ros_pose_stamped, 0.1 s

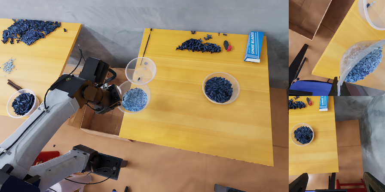R 269 -347 811, 47 0 -88, -2 -100 -1, 92. L 230 243 613, 18 -20 -96, 58 -77 27, 5. Camera 65 20 1221, 33 20 -92, 24 -96 -12
right_pose: {position: {x: 0.2690, y: -0.3474, z: 0.8109}, orientation: {x: -0.971, y: 0.009, z: -0.241, w: 0.003}}
right_gripper: {position: 0.0922}
left_pose: {position: {x: 0.2302, y: 0.2430, z: 0.6126}, orientation: {x: 0.940, y: 0.314, z: 0.054, w: 0.126}}
left_gripper: {position: 0.0048}

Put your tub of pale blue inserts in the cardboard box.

right_pose: {position: {x: 0.2692, y: -0.3474, z: 0.8110}, orientation: {x: -0.971, y: 0.009, z: -0.241, w: 0.003}}
left_pose: {position: {x: 0.2183, y: 0.2808, z: 0.5999}, orientation: {x: 0.948, y: 0.293, z: 0.033, w: 0.121}}
left_gripper: {position: 0.0003}
